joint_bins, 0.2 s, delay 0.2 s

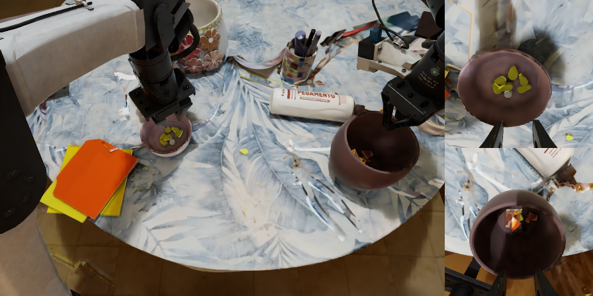R joints -2 100 93 -83 0 -36, 315 -261 168, -1 0 -100, 57 -82 0, 28. L joints -19 116 93 -67 0 -56, 367 127 78, 1 -1 -100, 60 -80 1, 30. Camera 54 6 556, 46 3 -89, 3 -100 -1

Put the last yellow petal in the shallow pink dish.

128 128 128 128 128 128 80 115 135 136 126 128 106 81
